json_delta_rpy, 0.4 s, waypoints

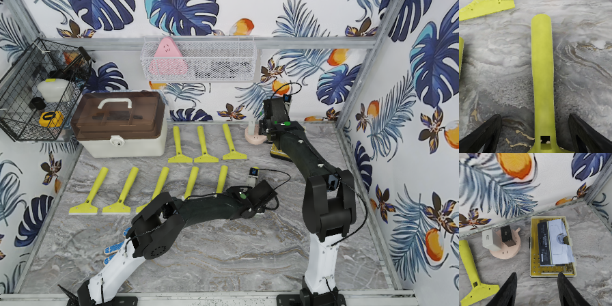R 545 -254 192, 73 -26 -63, -34 -94 0, 46. L 359 -141 17, 65 -10 -75, -20 -98 -4, 77. Camera -128 -61 883, 62 -1 -78, -1 -100 0

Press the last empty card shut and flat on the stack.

{"right": {"position": {"x": 0.0, "y": -0.2, "z": 0.1}}, "left": {"position": {"x": -67.3, "y": 44.4, "z": 81.1}, "rotation": {"roll": -2.0, "pitch": -1.5, "yaw": 0.2}, "grip": 0.85}}
